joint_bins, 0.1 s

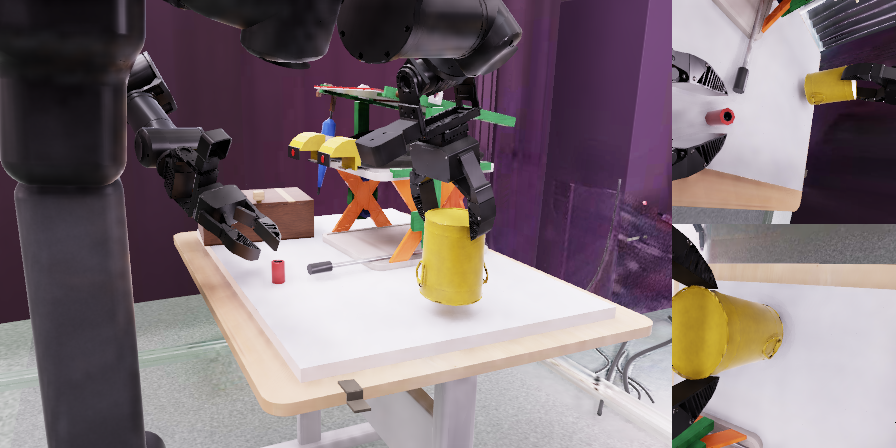R joints -56 -54 55 -91 61 -65 52, 468 -268 117, 27 9 -96, -17 98 5, 87. L joints -29 57 -90 -124 29 9 19, 257 -22 53, 45 -76 -47, -88 -45 -11, 42. Camera 0 -954 336, 37 90 -24, 92 -38 0

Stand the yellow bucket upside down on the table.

128 129 129 129 129 129 130 127 128 127 129 128 133 130 128 114
